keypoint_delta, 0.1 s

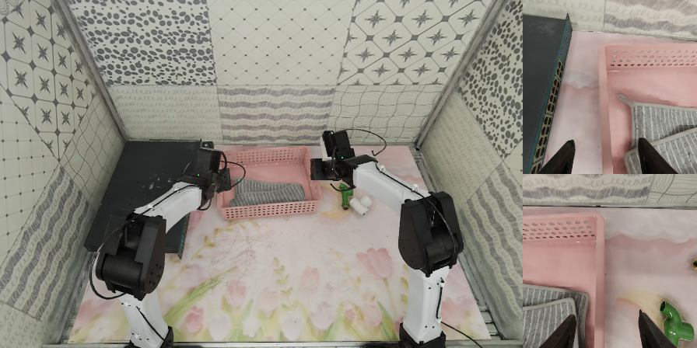R 201 768 644, -13 77 63, 99 8 10, 56. L -140 766 606, 3 70 71, 99 -10 6, 57. Camera 886, 0 78 63, 100 -1 0

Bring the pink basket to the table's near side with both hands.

R491502507497507493506507492 L505500508490506498499504494
